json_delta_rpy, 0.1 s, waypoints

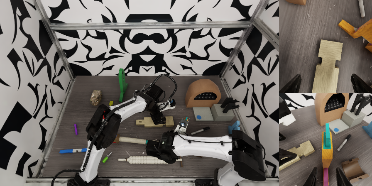R 214 -137 151, 74 -44 -50, -50 -86 2, 31. L 356 -66 81, 12 -50 -86, -98 -20 -2, 85. Camera -126 59 882, 63 0 -78, 0 -100 0

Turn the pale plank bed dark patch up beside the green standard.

{"right": {"position": {"x": 0.3, "y": -0.3, "z": 0.0}, "rotation": {"roll": 0.2, "pitch": 0.4, "yaw": 0.3}}, "left": {"position": {"x": -1.7, "y": -20.0, "z": -14.7}, "rotation": {"roll": 0.4, "pitch": 1.1, "yaw": -5.2}}}
